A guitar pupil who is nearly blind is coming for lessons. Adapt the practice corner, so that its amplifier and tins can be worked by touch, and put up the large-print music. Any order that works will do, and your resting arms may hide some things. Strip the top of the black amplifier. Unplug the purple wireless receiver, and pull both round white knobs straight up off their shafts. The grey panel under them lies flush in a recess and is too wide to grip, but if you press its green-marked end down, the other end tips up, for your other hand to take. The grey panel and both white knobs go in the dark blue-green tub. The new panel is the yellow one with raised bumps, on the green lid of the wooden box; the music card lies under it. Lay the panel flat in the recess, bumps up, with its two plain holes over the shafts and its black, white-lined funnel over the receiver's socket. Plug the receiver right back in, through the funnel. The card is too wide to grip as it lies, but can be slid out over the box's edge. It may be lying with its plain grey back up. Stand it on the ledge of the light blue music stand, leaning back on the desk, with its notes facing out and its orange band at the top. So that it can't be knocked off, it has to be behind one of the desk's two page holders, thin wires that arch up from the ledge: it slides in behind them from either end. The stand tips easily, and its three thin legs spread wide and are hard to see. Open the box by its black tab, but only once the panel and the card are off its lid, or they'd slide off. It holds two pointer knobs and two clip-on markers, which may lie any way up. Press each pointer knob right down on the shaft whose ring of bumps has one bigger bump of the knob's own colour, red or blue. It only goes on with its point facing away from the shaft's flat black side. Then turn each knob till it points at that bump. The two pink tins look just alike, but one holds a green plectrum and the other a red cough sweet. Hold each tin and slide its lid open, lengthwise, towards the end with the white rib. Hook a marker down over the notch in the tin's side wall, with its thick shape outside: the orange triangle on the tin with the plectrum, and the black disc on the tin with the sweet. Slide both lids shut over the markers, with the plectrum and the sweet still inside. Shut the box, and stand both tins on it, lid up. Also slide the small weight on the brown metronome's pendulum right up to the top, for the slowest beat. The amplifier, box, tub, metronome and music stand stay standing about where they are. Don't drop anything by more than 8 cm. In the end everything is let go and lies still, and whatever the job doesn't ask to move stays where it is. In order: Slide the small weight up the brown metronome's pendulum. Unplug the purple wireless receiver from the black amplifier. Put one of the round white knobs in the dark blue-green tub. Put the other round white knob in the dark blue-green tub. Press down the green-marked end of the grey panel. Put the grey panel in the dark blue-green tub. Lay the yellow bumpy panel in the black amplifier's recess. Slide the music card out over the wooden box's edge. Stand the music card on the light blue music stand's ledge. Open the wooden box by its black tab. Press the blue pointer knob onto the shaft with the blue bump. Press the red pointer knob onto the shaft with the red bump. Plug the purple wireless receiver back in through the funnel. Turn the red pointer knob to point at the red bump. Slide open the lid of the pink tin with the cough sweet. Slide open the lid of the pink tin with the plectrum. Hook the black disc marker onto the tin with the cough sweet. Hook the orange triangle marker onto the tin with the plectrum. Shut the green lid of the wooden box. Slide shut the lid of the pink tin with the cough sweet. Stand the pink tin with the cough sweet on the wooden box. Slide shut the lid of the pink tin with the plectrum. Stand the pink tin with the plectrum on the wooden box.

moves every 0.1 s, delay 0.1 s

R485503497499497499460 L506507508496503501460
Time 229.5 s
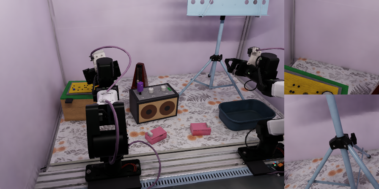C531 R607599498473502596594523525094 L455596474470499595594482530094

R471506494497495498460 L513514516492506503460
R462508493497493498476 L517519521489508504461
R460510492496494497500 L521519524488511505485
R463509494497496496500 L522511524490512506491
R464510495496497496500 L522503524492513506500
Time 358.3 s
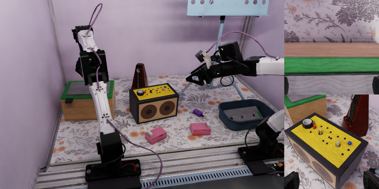C531 R552608475422543545549498587060 L434626513499597526600500505080

L500498502
L500498502
L500498502
L500501504
L500503505502500501500
L500505506
L500508506
L499510506502499501500
L500511505
L499512504
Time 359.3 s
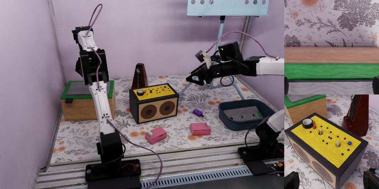C531 R552608475422543545549498587060 L433628514498596528600500505080

L499509506
L500509504
L500511502
L501511501
L501512501498499500500
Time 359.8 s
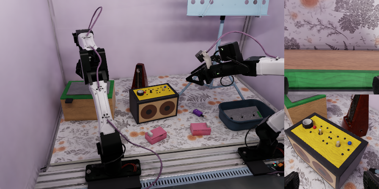C531 R552608475422543545549498587060 L433630516498596529600500506080

L501512501
L501513501497500500500
L501516501497500499500
L501518501496500499500
L501521501495500499500
L501521501495500499500
L501521501495500499500
L501521500495500499500
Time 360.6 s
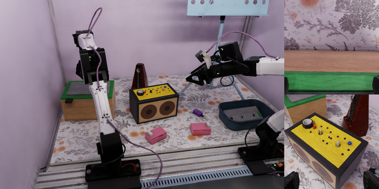C531 R552608475422543545549498587060 L433631516498596529600500507080

L501520500496500499500
L501517500496500499500
L501512500
L501510499
L500500500500500500500
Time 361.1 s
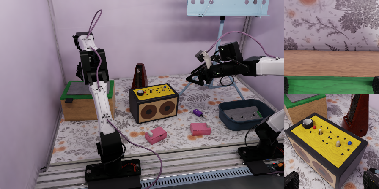C531 R552608475422543545549498587060 L433634516498596527600500507080

hold
L500499500
L500498499
hold
L500500495
L500501491
L501501486
L501501481
L501501476498501499500
L502501472497502499500
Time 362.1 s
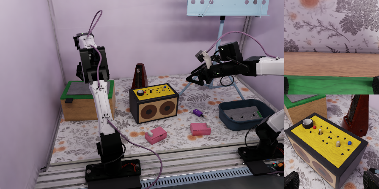C531 R552608475422543545549498587060 L433633516497595531600501507080

L503501468495502498500
L503501465494503498500
L502501465494503499500
L502501463494503499500
L501501462494503499500
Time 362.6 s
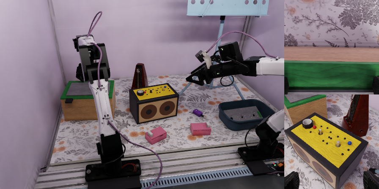C531 R552608475422543545549498587060 L433633511497594533600501506080

L501501462494503499500
L501501462494503499500
L501501462494503499500
L501501468494502499500
L500500473494502499500
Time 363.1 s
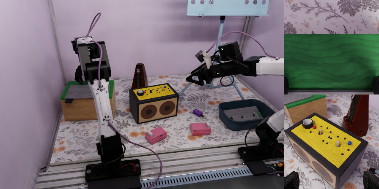C531 R552608475422543545549498587060 L434634504498594533600501505080

L500490480494501499500
L500480484494501499500
L500470486494501499500
L498463493496501500500
L498472493
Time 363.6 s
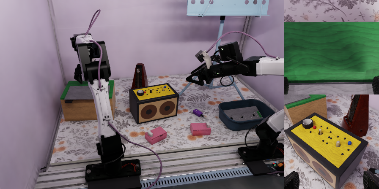C531 R552608475422543545549498587060 L434629503499596530600500504080

L500483490497501500500
L501493487496501499500
L500494489
L499493492
L498490494
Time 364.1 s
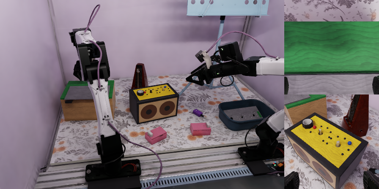C531 R552608475422543545549498587060 L434626502500596526600499505080

L498490496
L497490497
L498492498
L499493499
L500493500
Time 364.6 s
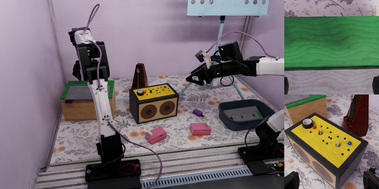C531 R552608475422543545549498587060 L434626501500597525600499504080

L500493500
L500494500
L501495500
L500497500
hold
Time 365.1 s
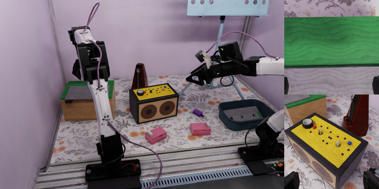C531 R552608475422543545549498587060 L434624500499596527600500503080

hold
L500502501
L500502501
L500502501
L500502501
L500502501
L500502501
L500502501
L500502501
L501504503498500500500
L502505505496499500500
L503508507494498500500
L503513504491498499500
L505516500491498498500
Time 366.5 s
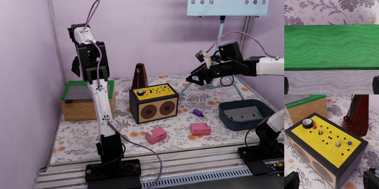C531 R552608475422543545549498587060 L432621503498596528600501504080

L506514496492499498500
L506511495494499498500
L505509496496499499500
L504508498496499499500
L504508499497499499500
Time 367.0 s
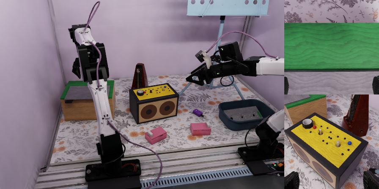C531 R552608475422543545549498587060 L433623503498597524600501505080

L503508499497499499500
L501505499
L500503499
hold
hold
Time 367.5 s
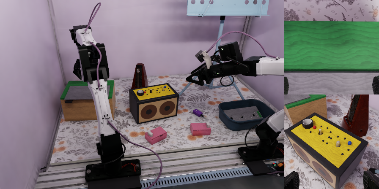C531 R552608475422543545549498587060 L434625502499598521600500506080

L500504501
L500507502501501500500
L500508503
L500509504
L499505507504501501500
L499504508504501502500
L499505508504501502500
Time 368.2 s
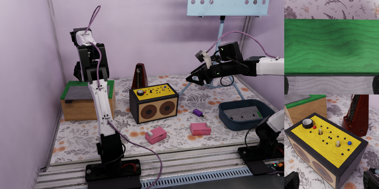C531 R552608475422543545549498587060 L434629502500598519600499506080

L499501510505501502500
L499500509506501502500
L499501508505501501500
L499502506504501501500
L499499507504501501500
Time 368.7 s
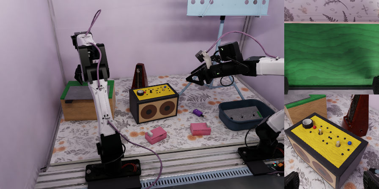C531 R552608475422543545549498587060 L434632503499598519600500506080

L499501506503501501500
L499503505
L500506504501501500500
L500508504
L500509504500501500500
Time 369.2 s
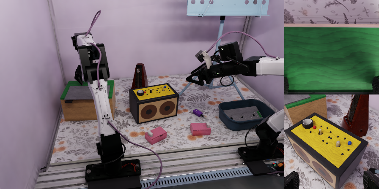C531 R552608475422543545549498587060 L434633504499598520600500506080

L500511504499501499500
L500513504
L500512504
L500500500500500500500
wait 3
L500502497
L500503494
L500503490
L501503485500501500500
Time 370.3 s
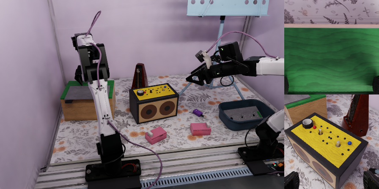C531 R552608475422543545549498587060 L434634504499598520600500506080

L501503481
L502503479498502499500
L502503481497503499500
L501503485497503499500
L500493489496502499500
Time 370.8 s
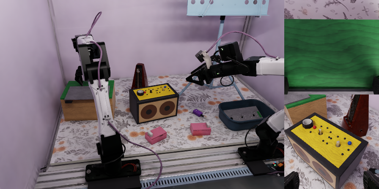C531 R552608475422543545549498587060 L434634502498597524600501506080

L500483491496502499500
L500473494496502499500
L498467500
L499476499
L500488494497502499500
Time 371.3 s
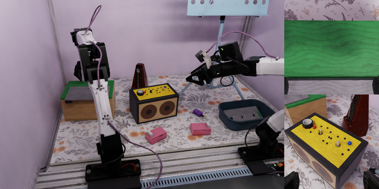C531 R552608475422543545549498587060 L434626503498597522600501505080

L502498491496502499500
L500500494498502499500
L499498498
L498497499
L499497500
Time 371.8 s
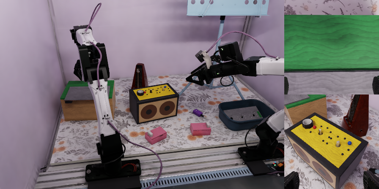C531 R552608475422543545549498587060 L435625501500598519600499505080

L498497500
L498497500
L499497500
L500497500
L501497501
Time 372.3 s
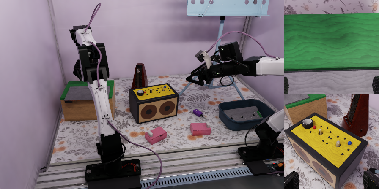C531 R552608475422543545549498587060 L434625501500598519600500503080

L501497501
L501497501
L501497501
L501497501
L500497501
L500497501
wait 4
L501492493505505501460
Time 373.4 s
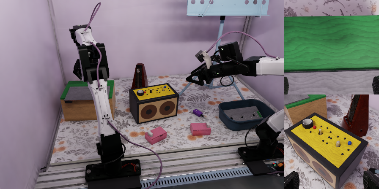C531 R552608475422543545549498587060 L434625501500598520600499503080

L501484487510511502460
L502479481515516503470
L500473484519519505495
L499477490521521507500
L500485493521522508500
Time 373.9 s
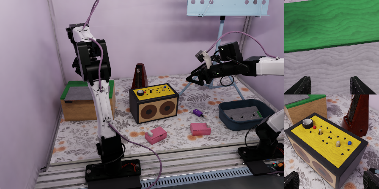C531 R552608475422543545549498587060 L435618493501595531600501492037

L500494494519523509500
L500495494519522510500
L499494496520522512500
L500495495520522514500
L500497495520521515500
